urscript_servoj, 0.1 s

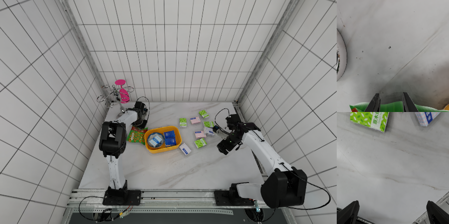R joints 5 76 63 -67 2 -35, 248 -286 143, 16 -1 -99, 63 -77 11, 93. L joints -7 118 87 -42 -6 13, 452 261 50, 29 7 -95, -32 -93 -16, 31. Camera -120 48 890, 65 1 -76, 0 -100 -1
servoj([0.0949, 1.3291, 1.0912, -1.1684, 0.0267, -0.6048]) # right
rq_move(2) # right
servoj([-0.1285, 2.0645, 1.5186, -0.7390, -0.1069, 0.2220]) # left
rq_move(171) # left

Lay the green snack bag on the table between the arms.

servoj([-0.1169, 2.0648, 1.5053, -0.7191, -0.1099, 0.2167]) # left
rq_move(174) # left
